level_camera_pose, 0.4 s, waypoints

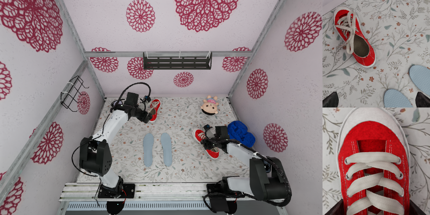R 308 851 414, -24 84 50, 91 1 42, 69. L -99 698 529, 40 78 48, 77 0 -64, 92. Camera 890, 0 77 64, 100 0 0
R577713353476584550591501542069 L475674382540578548577500436092

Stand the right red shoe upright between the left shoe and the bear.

R577699355474577559590498543029 L475674382541578548576500436093
